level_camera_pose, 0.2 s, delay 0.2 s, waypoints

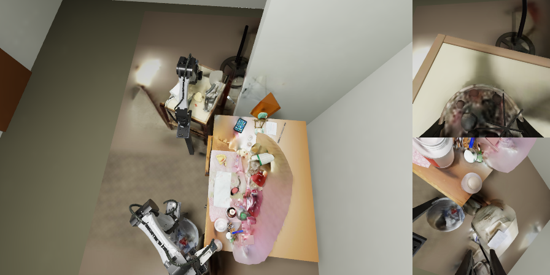R -20 1022 -236, 33 94 -10, 58 -29 -77, 21. L -78 1327 1018, 12 65 75, 99 0 -15, 65. Camera 1236, 0 94 33, 100 0 0
R495756191533594490558471423021 L480832504512565575599500485065

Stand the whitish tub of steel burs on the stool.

R495755191533594490558471424020 L482832506513564576599500483059
